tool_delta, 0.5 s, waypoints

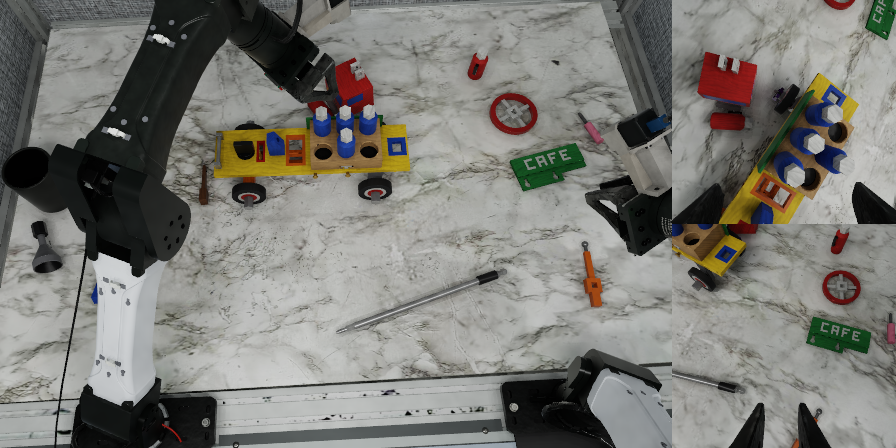R 323 578 274, -36 75 56, 85 0 53, 23. L -38 592 467, 49 86 14, 60 -21 -77, 83. Camera 790, -1 93 38, 100 1 0

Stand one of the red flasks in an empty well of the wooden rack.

R500500500500500500501 L494456528504501418457
